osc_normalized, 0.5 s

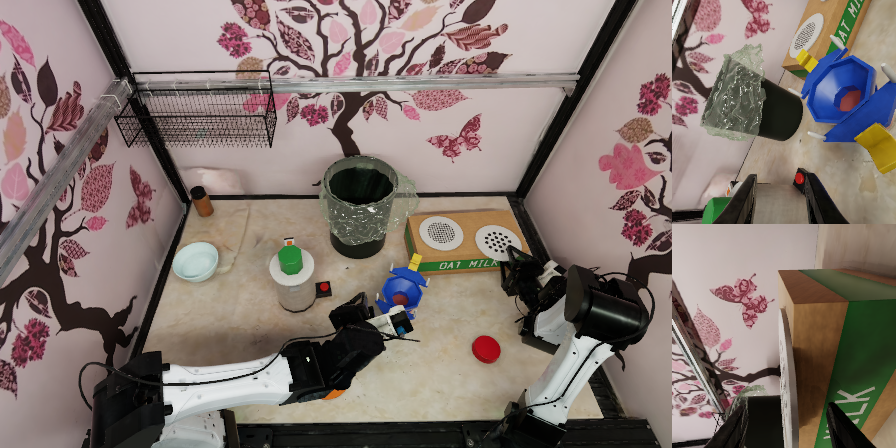R 418 -405 105, 98 16 -8, -8 0 -100, 54. L 229 0 215, 88 -35 -33, -46 -40 -79, 36. Camera -132 62 905, 65 0 -76, -2 -100 -1

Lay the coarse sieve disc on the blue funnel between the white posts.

[0.000, 0.000, 0.000, 0.000, 0.000, 0.000, -0.18, -0.133, 0.309, -0.290, -0.179, 0.506, 0.058, 0.21]
